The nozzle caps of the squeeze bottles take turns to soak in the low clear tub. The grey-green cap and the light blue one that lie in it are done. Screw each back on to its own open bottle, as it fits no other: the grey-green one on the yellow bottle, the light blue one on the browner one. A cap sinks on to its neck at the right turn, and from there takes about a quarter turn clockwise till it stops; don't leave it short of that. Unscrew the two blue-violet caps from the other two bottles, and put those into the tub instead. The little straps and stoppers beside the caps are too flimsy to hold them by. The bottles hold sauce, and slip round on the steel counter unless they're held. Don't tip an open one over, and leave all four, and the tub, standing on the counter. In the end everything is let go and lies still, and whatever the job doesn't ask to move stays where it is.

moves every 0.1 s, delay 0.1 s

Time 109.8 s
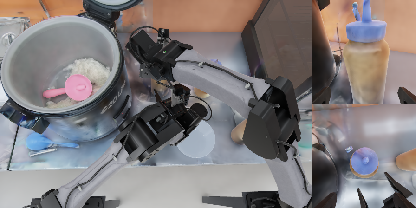C566 R508655352506582556600499491079 L515686351460508591591502540092

R501527521 L494506515
R504531521 L498504514503501499500
R504530518 L501501512503502499500
R502525516 L504499510503503498500
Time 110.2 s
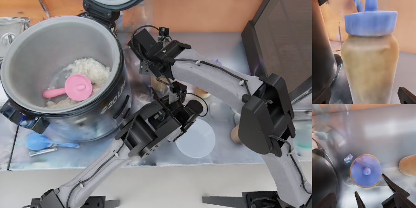C566 R509660357506582558599500489080 L512690355456507590590503544092

R499521515 L504499510503504499500
R499522514 L504499510503504499500
R500524513498497500500 L504500511502504499500
R501525511498497500500 L503501511502504499500
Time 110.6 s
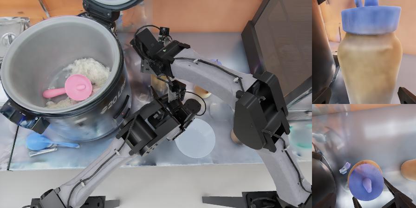C566 R509664362506581558599501489080 L511691358455505589590502545092

R501525511498498500500 L504500511502505499500
R501523510 L504501511502505499500
R500523509498498500500 L503502510502504500500
R499518505 L502503511502504500500
